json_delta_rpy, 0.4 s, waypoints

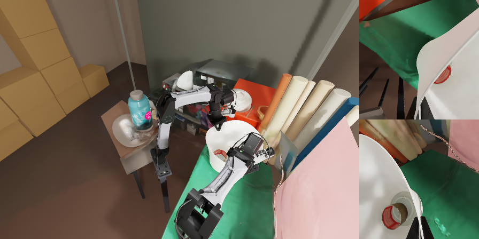R 357 -58 219, 59 23 -77, -6 -95 -32, 4. L 347 188 202, 18 -23 -96, 1 -97 24, 4. Camera -91 -337 888, 26 68 -69, 93 -36 0

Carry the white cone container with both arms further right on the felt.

{"right": {"position": {"x": -52.0, "y": -59.2, "z": 26.3}, "rotation": {"roll": 1.2, "pitch": -1.2, "yaw": 3.1}, "grip": 0.00}, "left": {"position": {"x": -36.9, "y": -63.3, "z": 18.7}, "rotation": {"roll": -0.6, "pitch": -1.4, "yaw": 0.0}, "grip": 0.00}}
